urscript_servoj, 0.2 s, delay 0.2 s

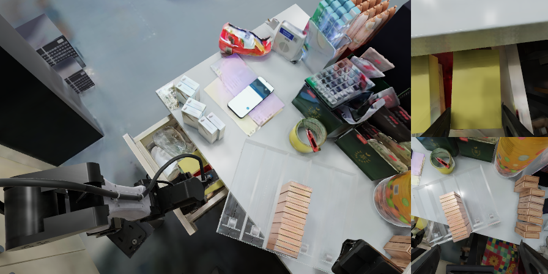R joints -12 77 99 -85 -6 -11, 273 -243 766, 48 2 -88, 1 -100 -2, 92. L joints -35 89 10 20 -8 -11, 219 83 407, 51 -18 -84, -36 -93 -2, 56. Camera 150 -1 1218, 25 20 -95, 64 -77 0
servoj([-0.2100, 1.3451, 1.7267, -1.4793, -0.1123, -0.1886]) # right
rq_move(0) # right
servoj([-0.6102, 1.5521, 0.1810, 0.3515, -0.1408, -0.1938]) # left
rq_move(100) # left

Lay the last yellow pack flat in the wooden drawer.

servoj([-0.6133, 1.5451, 0.1727, 0.3441, -0.1432, -0.2067]) # left
rq_move(105) # left
